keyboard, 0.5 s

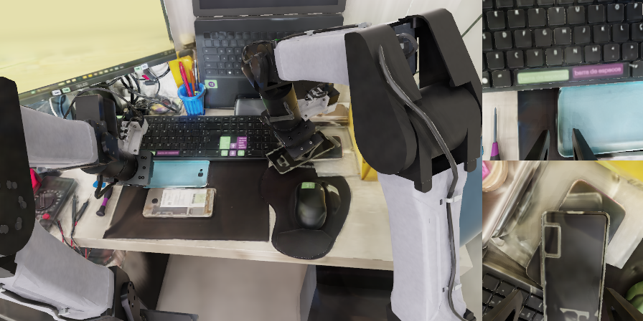R 92 505 470, 27 94 21, 49 6 -87, 83. L -241 532 419, 5 87 50, 99 0 -11, 25. Camera 561, -4 77 64, 100 5 0

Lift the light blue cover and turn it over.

R> d1 f8 k1 L> s1 x1
